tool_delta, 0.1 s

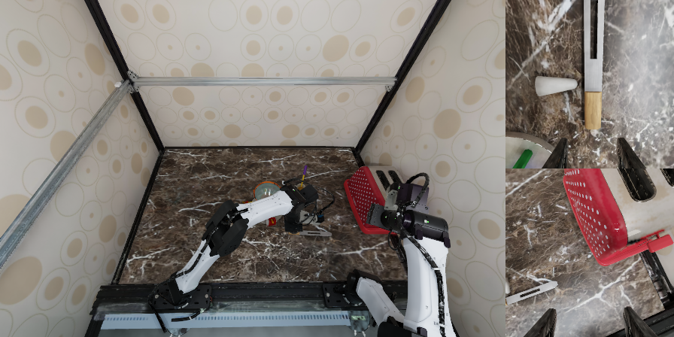R 441 653 322, 20 85 49, 93 0 -37, 60. L 180 822 361, 20 98 0, -4 1 -100, 41. Camera 885, 1 77 63, 100 -1 0

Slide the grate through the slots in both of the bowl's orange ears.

R500500500500500500499 L500501502499501500501
